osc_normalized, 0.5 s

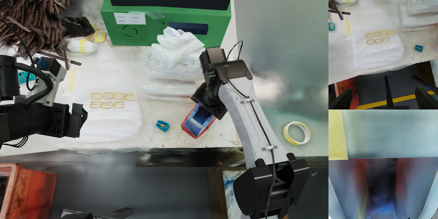R 429 -95 114, 12 -4 -99, -51 -86 -2, 67. L 272 266 309, 47 -2 -88, -2 -100 1, 91. Camera 133 12 743, 39 6 -92, 15 -99 0

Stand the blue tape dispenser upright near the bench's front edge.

[0.116, -0.237, -0.077, -0.011, 0.042, 0.504, 0.43, 0.000, 0.000, 0.000, 0.000, 0.000, 0.000, -1.00]
